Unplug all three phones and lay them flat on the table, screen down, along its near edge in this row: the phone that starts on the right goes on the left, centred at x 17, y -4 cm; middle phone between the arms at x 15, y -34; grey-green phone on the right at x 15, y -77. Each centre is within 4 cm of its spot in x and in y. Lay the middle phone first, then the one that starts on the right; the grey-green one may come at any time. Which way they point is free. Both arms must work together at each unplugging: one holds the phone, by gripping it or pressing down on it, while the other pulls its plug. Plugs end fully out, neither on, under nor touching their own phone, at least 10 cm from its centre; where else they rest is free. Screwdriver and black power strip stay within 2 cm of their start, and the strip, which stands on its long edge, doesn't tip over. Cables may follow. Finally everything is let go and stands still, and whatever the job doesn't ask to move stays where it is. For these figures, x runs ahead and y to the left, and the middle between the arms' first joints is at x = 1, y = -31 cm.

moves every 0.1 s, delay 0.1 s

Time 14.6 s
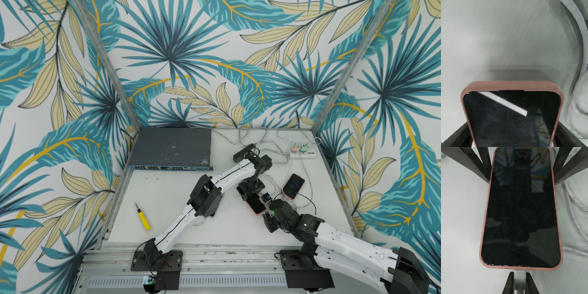C552 R553713318469583547586503551009 L539716342508598483588502548074

R516517480493499492492 L460500557518496510490
R512515486495500494492 L470499541513497507490
R509513491496501495492 L490495516507500504490
R507512493497500496492 L505493500504503501490
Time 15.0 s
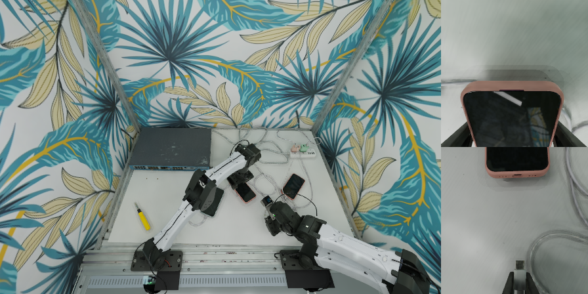C552 R556714314472586543585501552009 L526718359498600496584504554074

R506511494498500496492 L507492498503503499490
R505510494498500497492 L503494500503502500490
R505508495498500497492 L500495502
R504504498 L499495503
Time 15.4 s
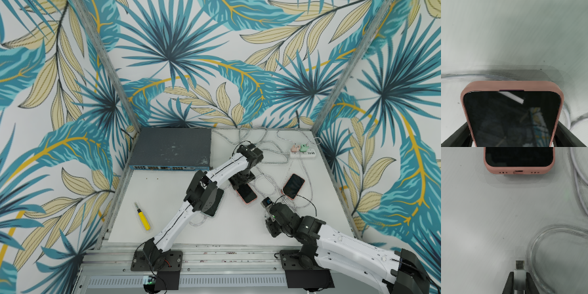C552 R557716312474587541585501553009 L528718357498600498585503552074

R502502500 L500495502
L501495502
L501495501
L501495501
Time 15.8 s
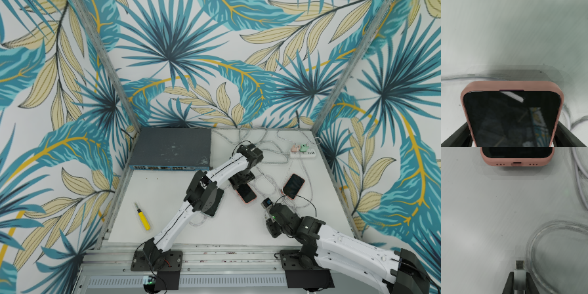C552 R557717312474588541585500552009 L528718358497600498585503552074

L501495501
L501496501
L501496501
L501496501
L501496501
L501496500
L501496500
L501496500
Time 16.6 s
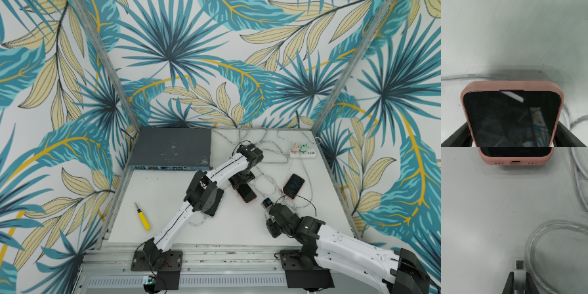C552 R557717312475588541585500552009 L528717358498600499585502552074

L500498500
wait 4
R501501502
R504503503
R509507507
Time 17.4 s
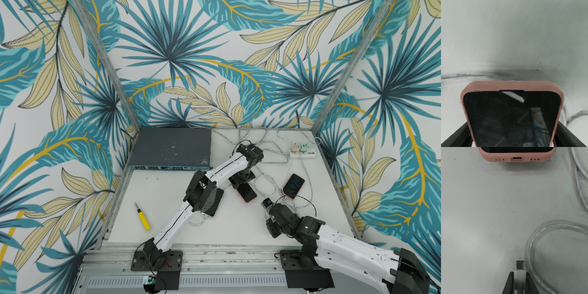C552 R558717312475588541585500552009 L528716358498600499585502552074

R514511509
R511509508
R504506505501496502492
R497500503501495503520
